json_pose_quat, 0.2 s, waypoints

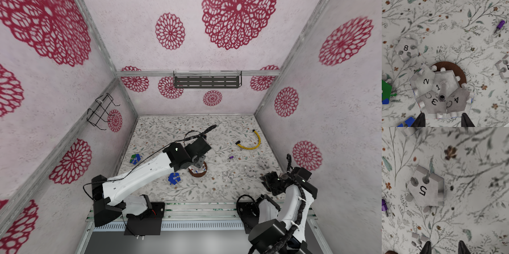R 133 -356 87, 43 12 -90, -85 -30 -44, 27. L 217 25 228, 46 -26 -85, -50 -87 0, 35. Camera -56 59 799, 64 0 -77, 0 -100 0
{"right": {"position": [0.133, -0.356, 0.087], "rotation": [0.178, -0.792, 0.566, -0.144], "gripper": 0.027}, "left": {"position": [0.217, 0.025, 0.228], "rotation": [0.071, 0.928, -0.249, 0.268], "gripper": 0.035}}

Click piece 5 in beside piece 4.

{"right": {"position": [0.147, -0.359, 0.083], "rotation": [0.189, -0.781, 0.572, -0.163], "gripper": 0.026}, "left": {"gripper": 0.036}}
